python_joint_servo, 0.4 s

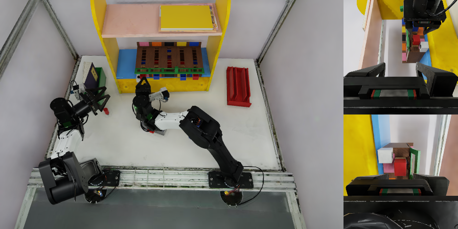R joints 59 128 82 45 58 90, 410 102 194, 100 2 0, 0 0 100, 45. L joints 22 63 24 38 67 -90, 303 256 252, 71 -71 0, 0 0 -100, 55. Camera -198 -24 969, 49 -1 -87, 1 -100 1
right.servo_j([1.035, 2.236, 1.437, 0.791, 1.005, 1.577])
right.gripper.move(0.045)
left.servo_j([0.381, 1.096, 0.426, 0.656, 1.162, -1.573])
left.gripper.move(0.055)

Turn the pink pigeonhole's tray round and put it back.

right.servo_j([1.010, 2.268, 1.484, 0.773, 0.978, 1.576])
right.gripper.move(0.046)
left.servo_j([0.382, 1.096, 0.426, 0.658, 1.162, -1.579])
left.gripper.move(0.056)
